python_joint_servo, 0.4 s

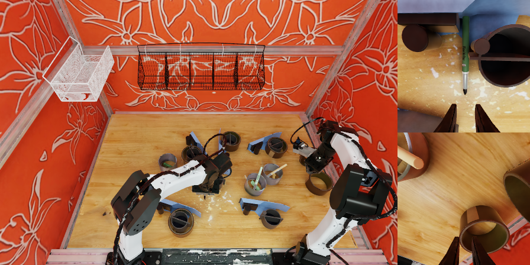R joints -17 105 87 -72 0 -54, 324 -405 103, 0 0 -100, 60 -80 0, 16. L joints -50 106 77 -55 -8 -46, 252 41 66, 18 -1 -98, -6 -100 0, 23. Camera -126 68 894, 64 0 -77, 0 -100 0
right.servo_j([-0.305, 1.825, 1.513, -1.253, 0.003, -0.950])
right.gripper.move(0.016)
left.servo_j([-0.879, 1.846, 1.352, -0.962, -0.134, -0.802])
left.gripper.move(0.023)

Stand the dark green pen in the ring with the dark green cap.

right.gripper.move(0.015)
left.servo_j([-0.868, 1.879, 1.294, -0.848, -0.127, -0.791])
